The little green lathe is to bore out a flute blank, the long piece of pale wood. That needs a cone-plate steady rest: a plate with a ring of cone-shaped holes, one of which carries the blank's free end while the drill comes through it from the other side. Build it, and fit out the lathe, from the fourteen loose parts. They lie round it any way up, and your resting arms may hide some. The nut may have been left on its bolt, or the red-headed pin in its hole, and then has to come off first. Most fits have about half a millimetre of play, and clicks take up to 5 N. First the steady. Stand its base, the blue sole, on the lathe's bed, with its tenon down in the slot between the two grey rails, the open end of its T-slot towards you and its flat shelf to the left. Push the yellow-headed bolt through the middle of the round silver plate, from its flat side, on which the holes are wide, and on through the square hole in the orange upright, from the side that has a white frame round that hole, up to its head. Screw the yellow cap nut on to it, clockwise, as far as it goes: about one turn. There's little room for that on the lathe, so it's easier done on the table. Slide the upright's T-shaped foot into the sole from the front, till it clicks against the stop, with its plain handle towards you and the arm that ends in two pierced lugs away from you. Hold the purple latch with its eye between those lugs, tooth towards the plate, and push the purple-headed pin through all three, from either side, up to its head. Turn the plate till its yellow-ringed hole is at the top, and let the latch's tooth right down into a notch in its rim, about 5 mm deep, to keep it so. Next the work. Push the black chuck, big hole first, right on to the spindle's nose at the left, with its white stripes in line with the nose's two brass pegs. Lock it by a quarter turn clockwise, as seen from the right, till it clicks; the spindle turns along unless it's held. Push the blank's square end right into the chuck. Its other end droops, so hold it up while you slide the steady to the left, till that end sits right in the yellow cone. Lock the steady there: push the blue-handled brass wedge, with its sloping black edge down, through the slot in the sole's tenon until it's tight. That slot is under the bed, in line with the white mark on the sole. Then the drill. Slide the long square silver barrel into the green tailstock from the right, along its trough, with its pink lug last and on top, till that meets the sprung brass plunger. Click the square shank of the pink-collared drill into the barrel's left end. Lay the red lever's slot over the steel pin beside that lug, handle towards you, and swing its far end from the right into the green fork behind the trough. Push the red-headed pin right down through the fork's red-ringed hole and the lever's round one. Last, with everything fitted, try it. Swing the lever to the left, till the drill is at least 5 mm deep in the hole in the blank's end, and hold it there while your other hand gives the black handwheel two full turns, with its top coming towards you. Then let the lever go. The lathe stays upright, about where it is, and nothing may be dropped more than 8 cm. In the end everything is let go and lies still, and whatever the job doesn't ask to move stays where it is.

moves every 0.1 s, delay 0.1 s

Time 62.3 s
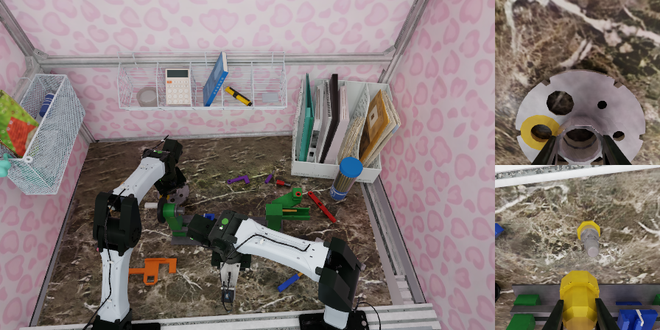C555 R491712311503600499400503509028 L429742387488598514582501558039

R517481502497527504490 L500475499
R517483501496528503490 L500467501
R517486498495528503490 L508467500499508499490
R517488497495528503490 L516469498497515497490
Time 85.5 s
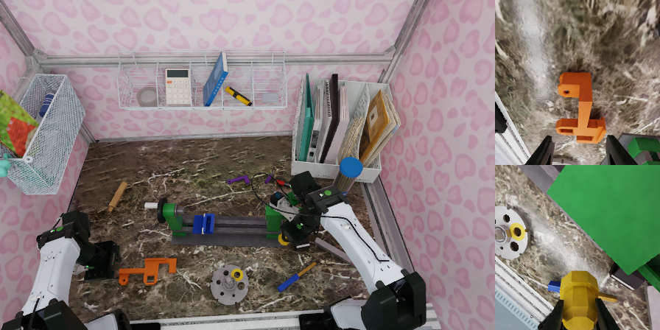C555 R531709328471596500573522565028 L404727310521598499492502600046

hold
hold
hold
hold
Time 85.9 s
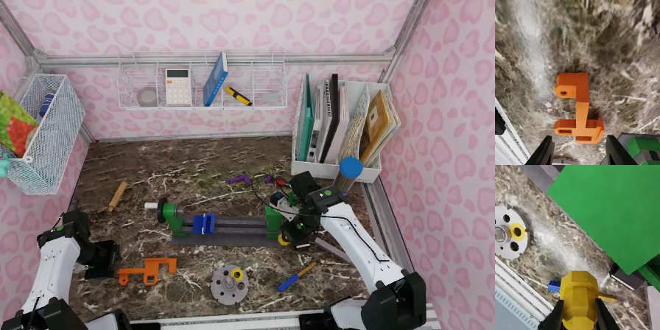C555 R531709328471596500573522565028 L404727310521598500493501600046

L502510501500499500488
L504518502501499500488
L505522502501499500493
L504516505
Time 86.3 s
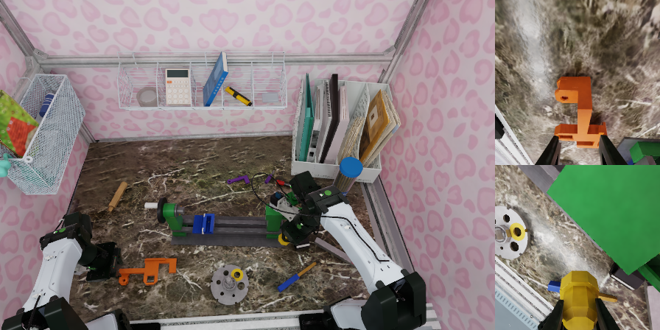C555 R531709328471596500573522565028 L405730310521598499493502600035

L503513507
L502511507
L503511504
L503510504
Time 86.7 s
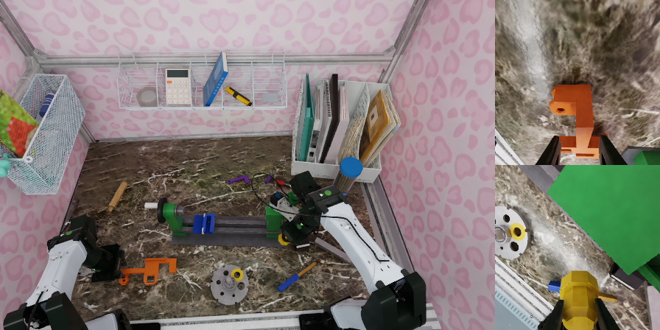C555 R531709328471596500573522565028 L405735310521598500494501600035

L502507503
L502507503
L502507502
L503509502
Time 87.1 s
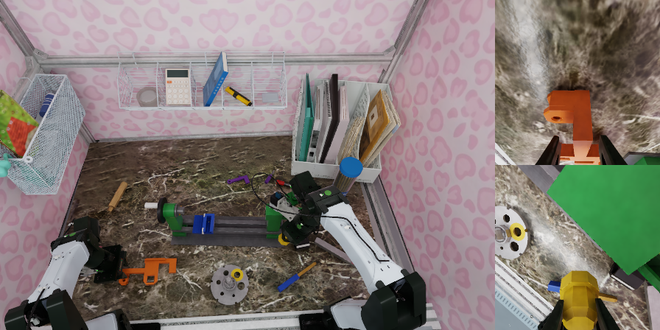C555 R531709328471596500573522565028 L406737311521598501493500600035

L502506501
L502503502
L501501502
hold
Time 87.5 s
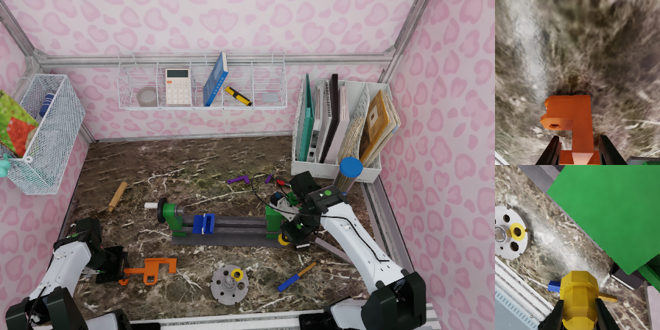C555 R531709328471596500573522565028 L406739311521598501493500600035

hold
hold
hold
hold
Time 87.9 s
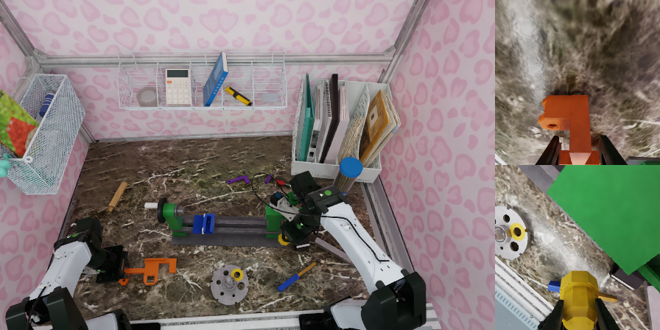C555 R531709328471596500573522565028 L406739311521598502493500600035

hold
hold
L500500500500501500466
L500500500500501500466
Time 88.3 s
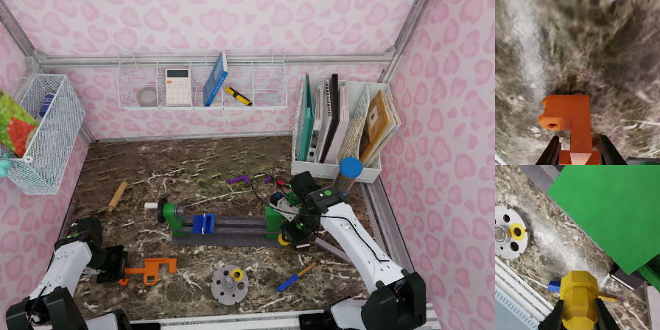C555 R531709328471596500573522565028 L406739311521598501492500600025

L500500500500501500486
L500500500500501501487
L500500500500501501487
hold
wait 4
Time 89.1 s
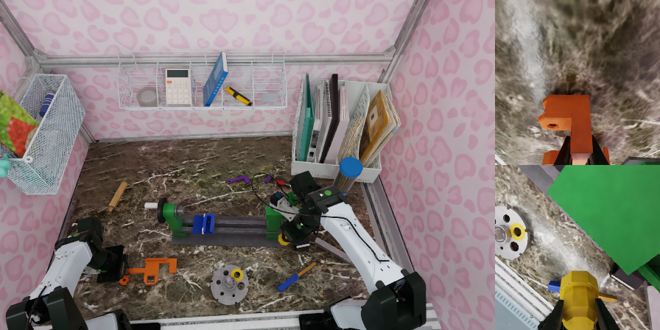C555 R531709328471596500573522565028 L407739311521598501492500600014

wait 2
L499491499
L499482499
L499474499
L499466501
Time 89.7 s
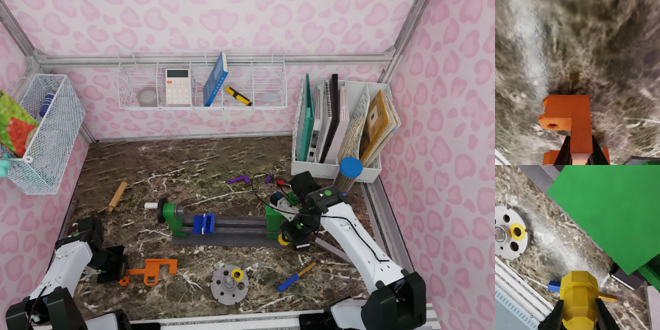C555 R531709328471596500573522565028 L407738311521598500493502600014

L499473502
L500482499
L500491497
L500492499
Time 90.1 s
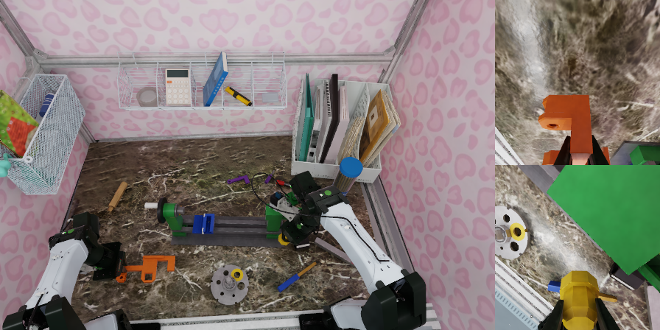C555 R531709328471596500573522565028 L407733311521598501493501600014

L499492501
L499492502
L499493502
L499495502
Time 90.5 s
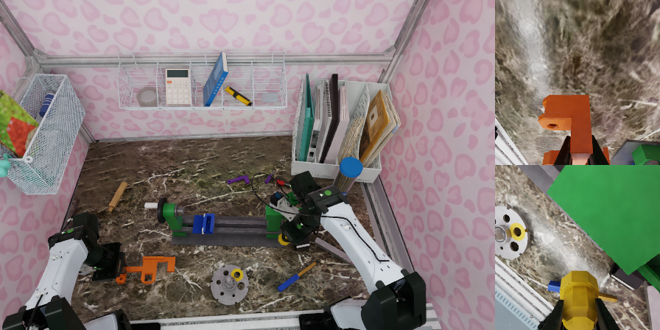C555 R531709328471596500573522565028 L407732311521598500493501600014

L499498501
hold
hold
hold
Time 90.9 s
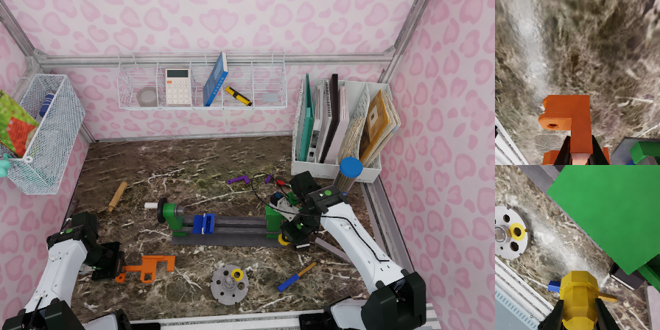C555 R531709328471596500573522565028 L407731311521598501493501600014

L513494502500504500490
L527487502499508501490
L536483502499510501490
L539485497499512501490
L539490492499513501490
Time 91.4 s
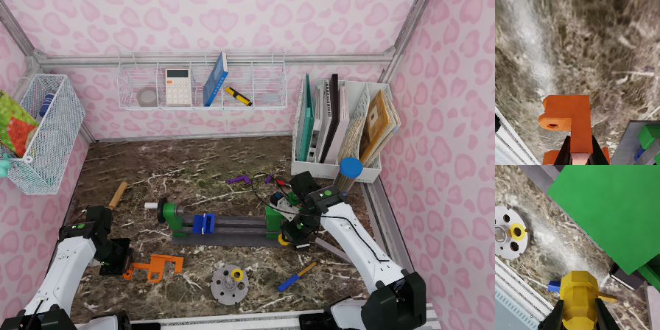C555 R531709328471596500573522565028 L415727313519598499506499600014

L530495491499510501490
L527496492500511502490
L526495493501513502490
L528495493502518502490
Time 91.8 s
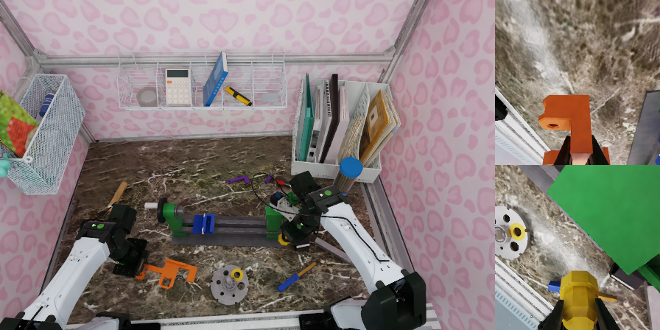C555 R531709328471596500573522565028 L426725310517598496523500597014

L528495492502520502490
L524496492502521502490
L522496492503522502490
L520497492503522502490
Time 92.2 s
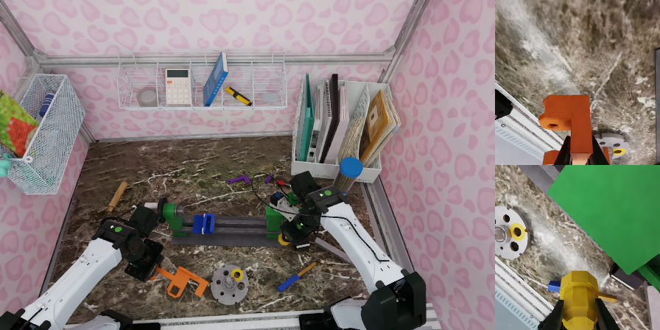C555 R531709328471596500573522565028 L436723308515599495545498589014

L519498492503524502490
L518499493503524502490
L517499494503525503490
L517500494503525503490
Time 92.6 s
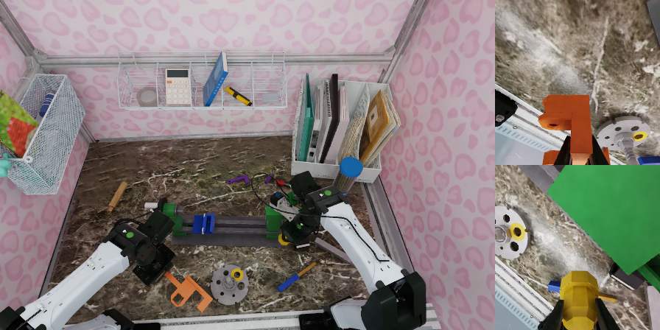C555 R531709328471596500573522565028 L443721304513599495565496576014

L516500494503526503490
L515500495503526503490
L514500495503526503490
L514500496504526503490
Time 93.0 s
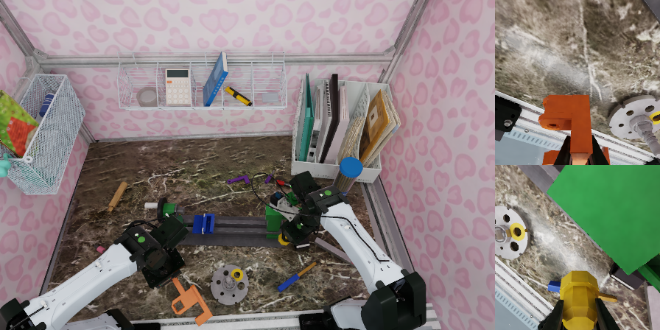C555 R531709328471596500573522565028 L449720302509599495583495556014

L514500495504526503490
L513500495504526503490
L513500496503527503490
L513500496503527503490
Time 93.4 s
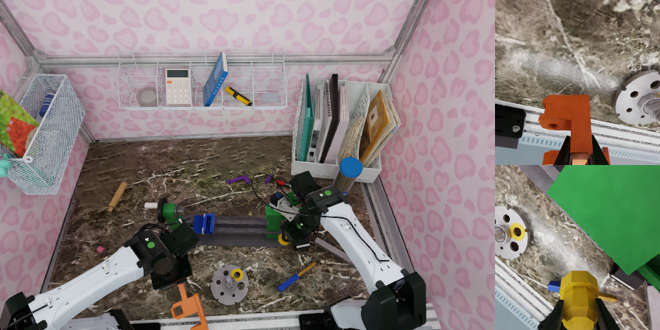C555 R531709328471596500573522565028 L453719299507600496595495532014

L513500497503527503490
L513500496504527503490
L512500496504527503490
L512501497504527503490
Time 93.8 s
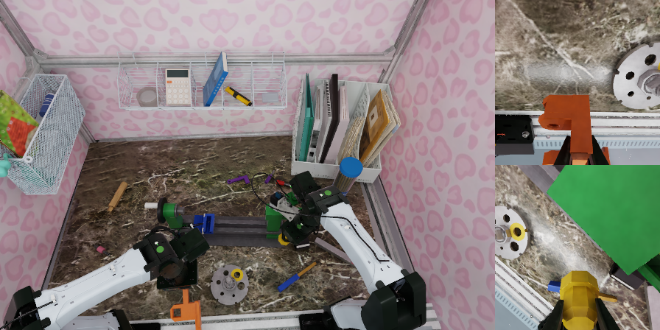C555 R531709328471596500573522565028 L458718297504600498600496506014

L512501497504527504490
L513501498504528504490
L513500497504528504490
L512500498503528504490
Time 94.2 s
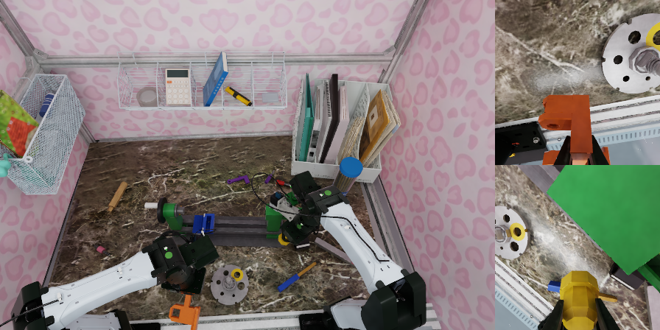C555 R531709328471596500573522565028 L462717295502600500598498480014

L512501498503528504490
L512501498503528504490
L512501497504528504490
L512501498504528505490
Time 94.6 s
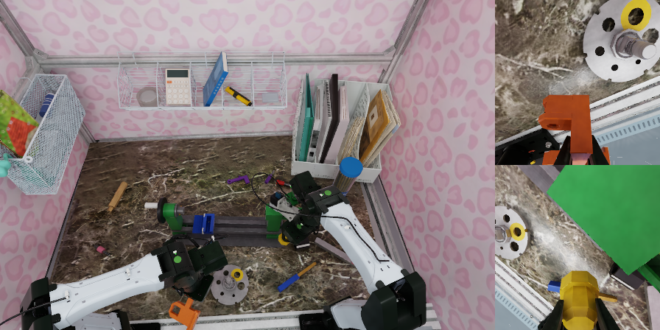C555 R531709328471596500573522565028 L465716294500600502589501454014

L512501498504528505490
L512501499503528505490
L512501498503528505490
L512501498503528506490
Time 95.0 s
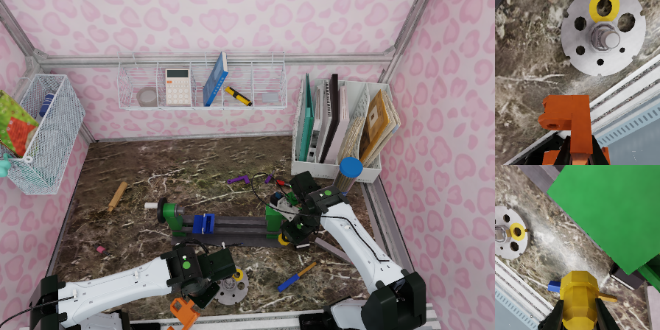C555 R531709328471596500573522565028 L469715292498600505574505433014

L512502498504528506490
L512502499503528506490
L512502499503528506490
L512502499503528507490
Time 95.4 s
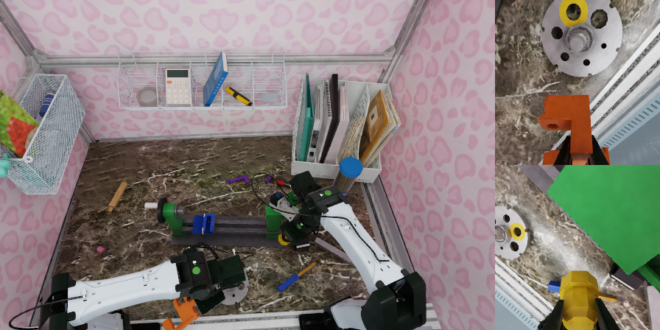C555 R531709328471596500573522565028 L473714291496600508553509416014

L512502499503528507490
L512503499503528508490
L511503499503528508490
L512503499503528508490
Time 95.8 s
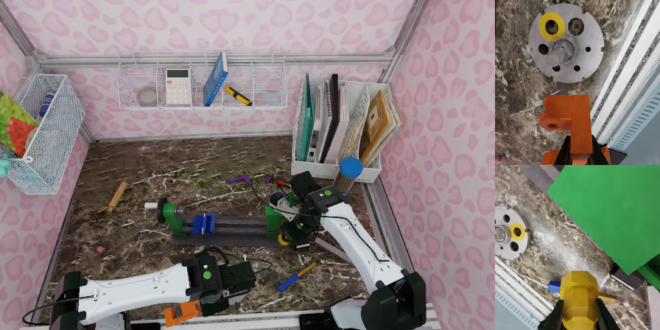C555 R531709328471596500573522565028 L477714290494599511529512405014

L511503499503528509490
L512503500502528509490
L511504500502528510490
L511505500502528510490
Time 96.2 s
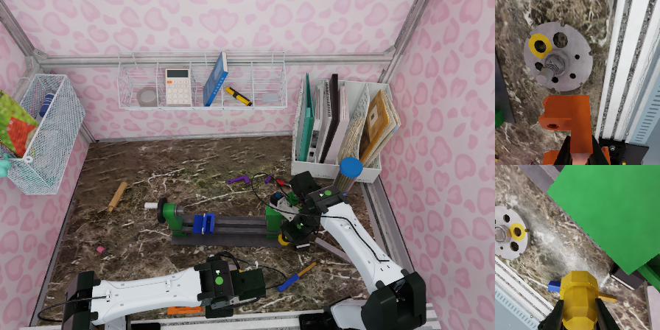C555 R531709328471596500573522565028 L482713289491599514503514401014

L511505499502528511490
L512505499502528512490
L512505500502528512490
L511506500501528513490
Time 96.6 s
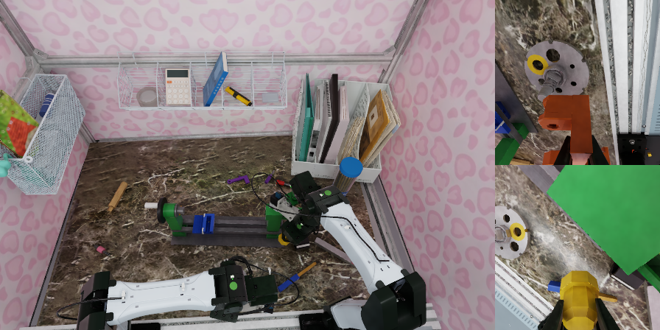C555 R531709328471596500573522565028 L487713288488598517476514404014

L510507500501527514490
L512509500501527516490
L512511500501526517490
L507510501501519514490
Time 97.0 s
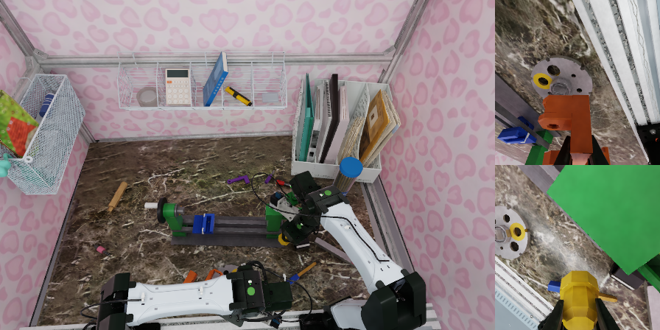C555 R531709328471596500573522565028 L492714288483596521452510413014

L502511501501513512490
L498511501501509510490
L500512500502507510490
L501514499502506509490
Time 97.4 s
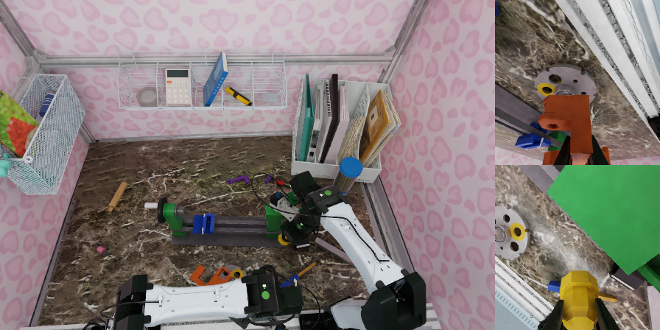C555 R531709328471596500573522565028 L495715287478595523441506419014

L502514499502505509490
L501514499502504508490
L501513500502504508490
L499511500501504507490
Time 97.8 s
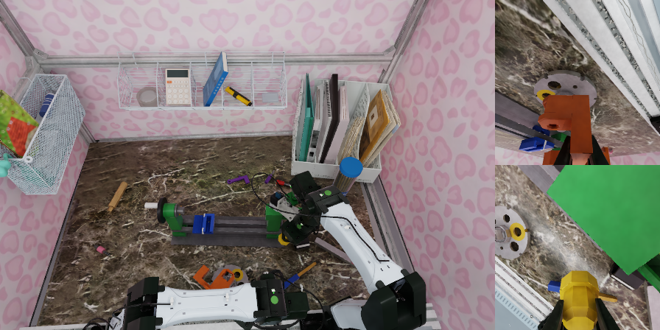C555 R531709328471596500573522565028 L496718287475594524438503421014

L497508501501503506490
L496506501501503505490
L496506501501502505490
L496506502501502505490
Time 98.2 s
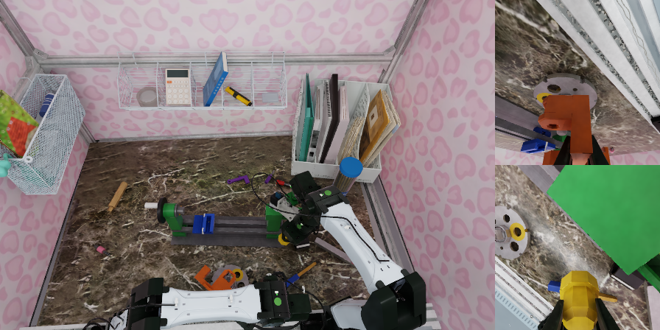C555 R531709328471596500573522565028 L497719286474593524437502422014

L496506501501502505490
L496505501501502504490
L497504501501501503490
L498502501
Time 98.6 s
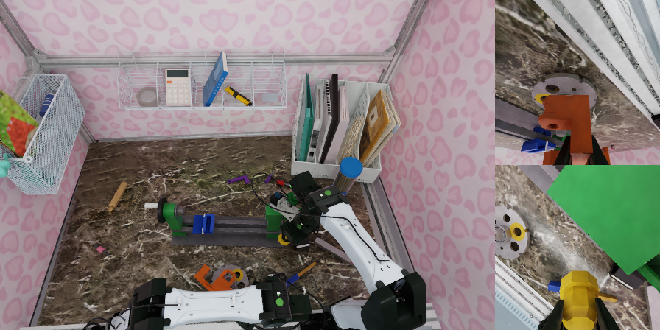C555 R531709328471596500573522565028 L496720287471593525436501423014

L498501501
L498501500
hold
hold
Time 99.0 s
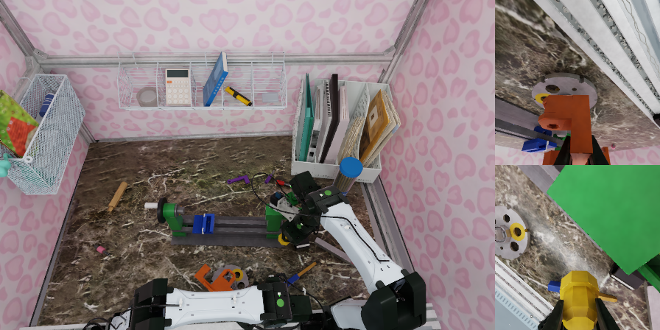C555 R531709328471596500573522565028 L496720287471592525436501423014

hold
L499503500
L499505500
L499507500
L499510500
L500511500
L502512500
L505512501
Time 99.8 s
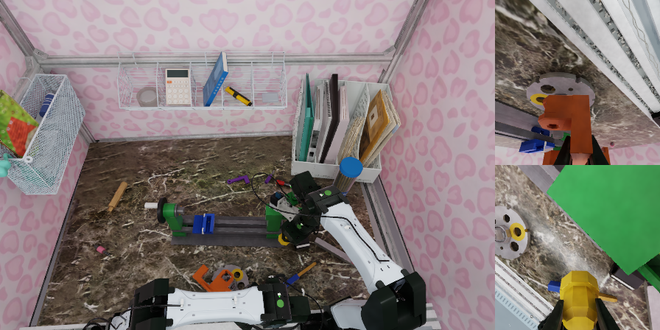C555 R531709328471596500573522565028 L495722287468591525436499423014

L506512501
L506513501
L505515501
L505515501
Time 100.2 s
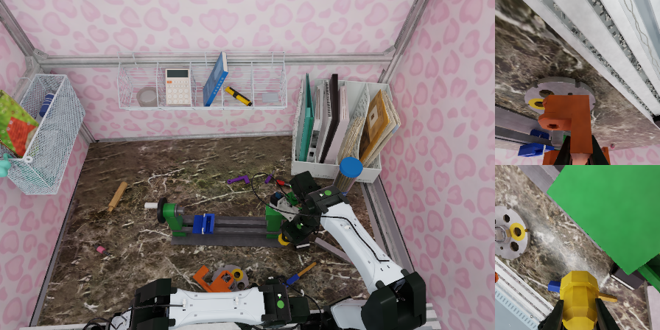C555 R531709328471596500573522565028 L494724287468591525436499423014

L506515501
L506515501
L506516501
L505516500
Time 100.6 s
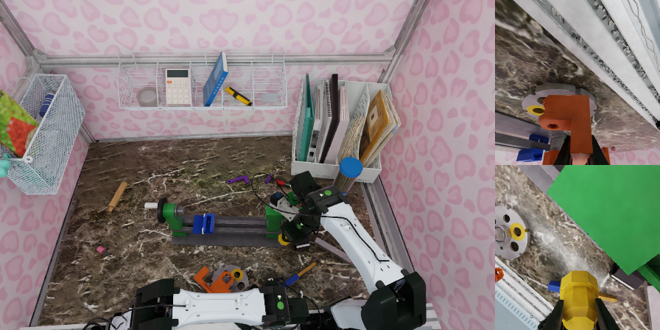C555 R531709328471596500573522565028 L495727287468591526436499423014

L504517500
L504516500
L505516500
L505514500
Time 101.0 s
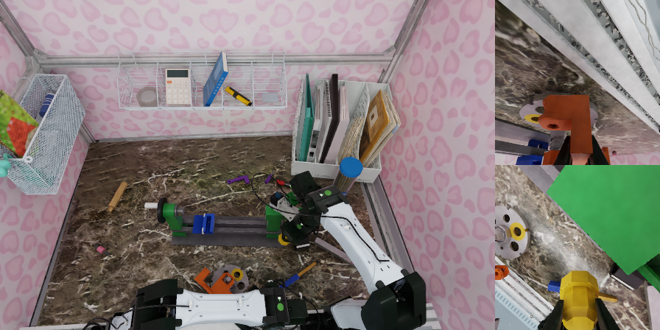C555 R531709328471596500573522565028 L495731287469591526435500424014

L504514500
L504514499
L504514498
L504514498498499498490
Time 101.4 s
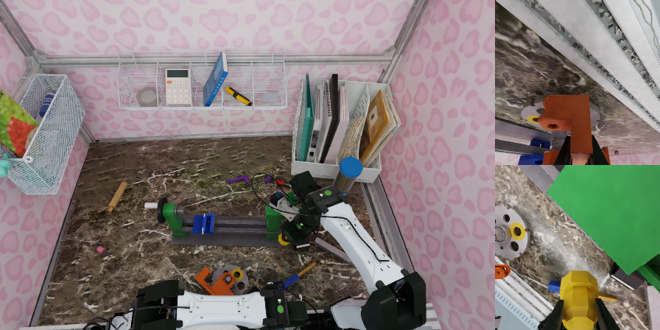C555 R531709328471596500573522565028 L495731287469591528434501425014

L504515498497499498490
L505517498497499498490
L505518498497498498490
L505519498497498498490
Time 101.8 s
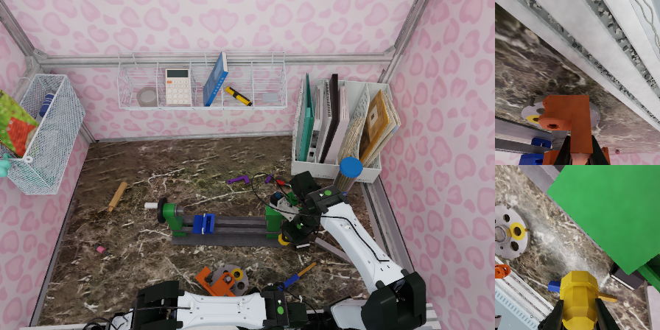C555 R531709328471596500573522565028 L495732287469590529434501425014

L505520498497498498490
L505522498496498498490
L505523498496498498490
L506523497496498498490
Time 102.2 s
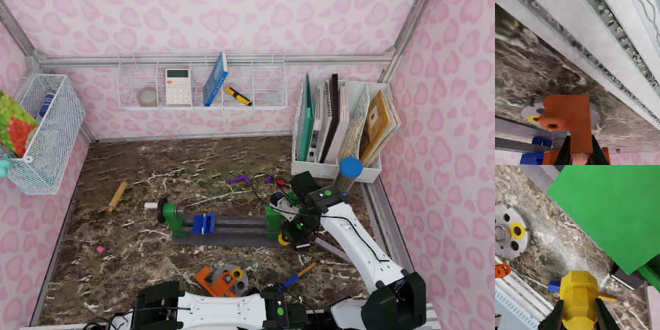C555 R531709328471596500573522565028 L494732287469590531433502426014

L506522497495497497490
L506522496495497497490
L506522496495497497490
L507522496494497497490
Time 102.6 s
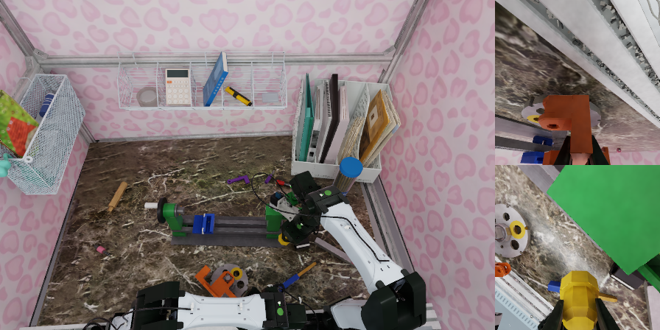C555 R531709328471596500573522565028 L494732288468589532433502426014

L507521495494497497490
L507521495494497497490
L507521495494497497490
L507521495494497497490
L507521495494497497490
L507521495494497497490
L507521495494497497490
L507521495494497497490
L500500500500500500490
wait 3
L500499499
L500497499
L501496499498499499490
L502496499498498499490
L503495500497497499490
L504495500496496498490
L505494500495495497490
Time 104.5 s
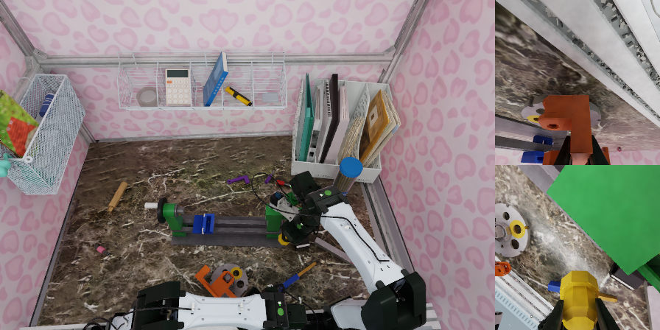C555 R531709328471596500573522565028 L494732288468589531433502426014

L505494500496495497490
L505494500496495497490
L506494500496495497490
L505495499497496497490
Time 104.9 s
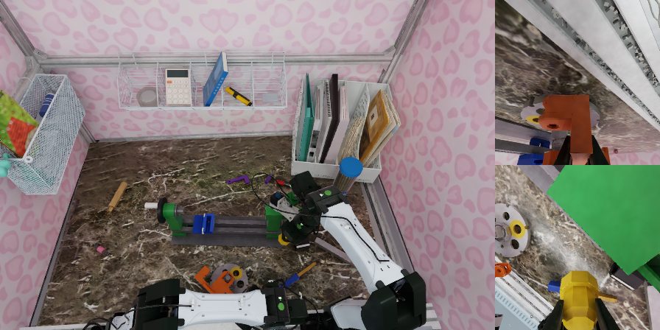C555 R531709328471596500573522565028 L495732288467591527435500424014

L505495499498497497490
L505496499498498497490
L505496499499498497490
L505496499499498497490
L505496499499498497490
L504496499499498497490
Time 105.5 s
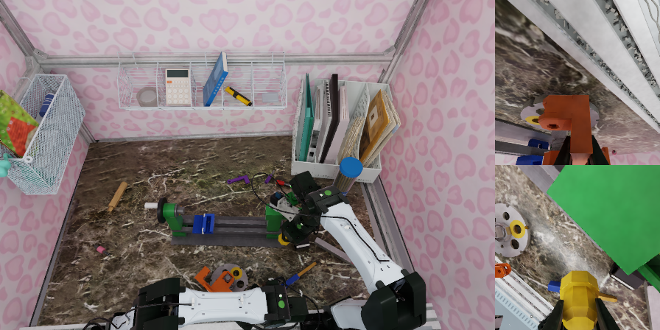C555 R531709328471596500573522565028 L495731288468591526436499423014

L503497500
L502497501
L501497501
L501497501
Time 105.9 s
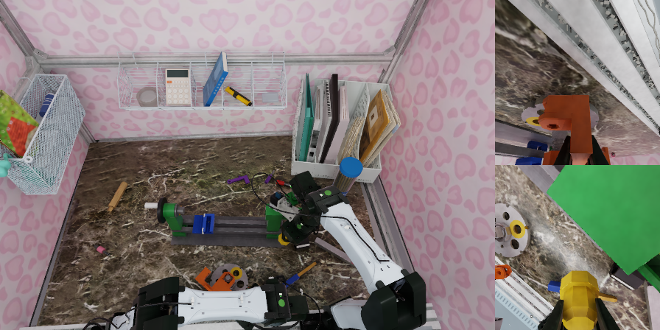C555 R531709328471596500573522565028 L496731288468592524437499422014

L501498501
L501498501
L500498501
L500498501
L500498501
L500498500
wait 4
L500499501
L501500501
L501501501
L500502501
L500503501
L500505501
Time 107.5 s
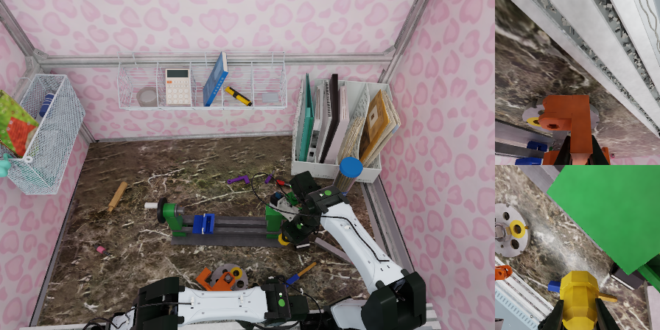C555 R531709328471596500573522565028 L496731288469592524438500422014

L500506501
L500507501
L500508501
L500509501
L501509501
L500509500
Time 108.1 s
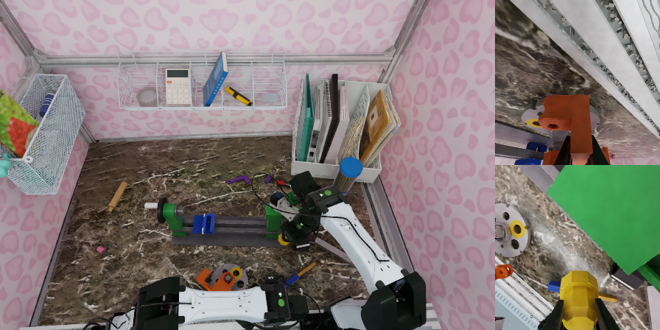C555 R531709328471596500573522565028 L496732288469592524438500421014

L500508500
L500507500
L500506500
L500506500
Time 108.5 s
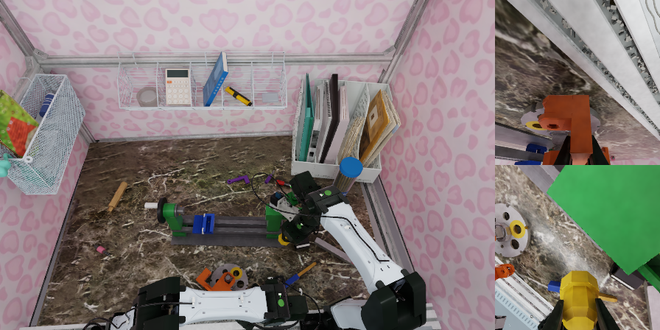C555 R531709328471596500573522565028 L496733288469592524438500421014

L500506500
L500505500
L500505500
L500504500
L500503500
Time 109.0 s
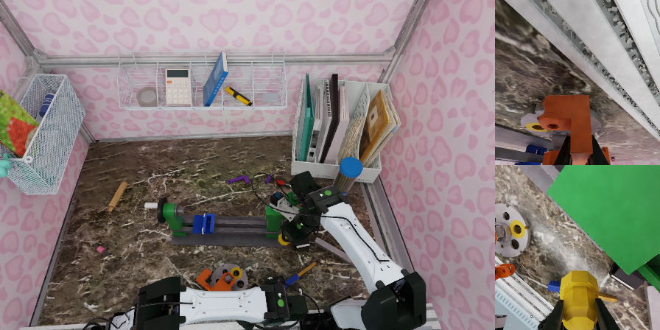C555 R531709328471596500573522565028 L496733288470592524438500421014

L500502500
hold
L500502500
hold
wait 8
